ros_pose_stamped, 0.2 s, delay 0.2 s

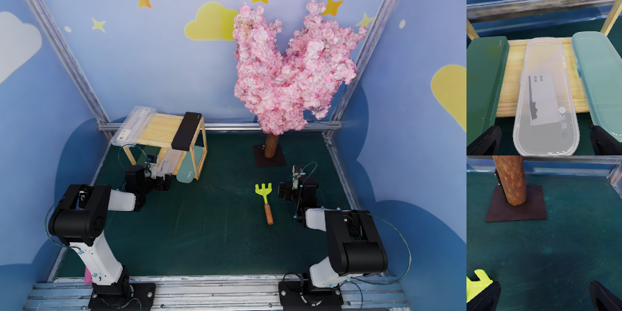R 380 -307 75, 84 -5 -54, -2 -100 5, 92. L 450 258 62, 85 -19 -50, -23 -97 -1, 91. Camera -127 -46 885, 63 -1 -77, -1 -100 1
right_pose: {position: {x: 0.3804, y: -0.3071, z: 0.0753}, orientation: {x: 0.877, y: 0.001, z: 0.480, w: 0.027}}
right_gripper: {position: 0.0920}
left_pose: {position: {x: 0.4498, y: 0.2578, z: 0.0622}, orientation: {x: 0.859, y: -0.102, z: 0.499, w: 0.052}}
left_gripper: {position: 0.0911}

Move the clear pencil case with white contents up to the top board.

right_pose: {position: {x: 0.3805, y: -0.3070, z: 0.0755}, orientation: {x: 0.877, y: 0.001, z: 0.480, w: 0.027}}
left_pose: {position: {x: 0.4701, y: 0.2559, z: 0.0524}, orientation: {x: 0.858, y: -0.091, z: 0.503, w: 0.048}}
left_gripper: {position: 0.0920}
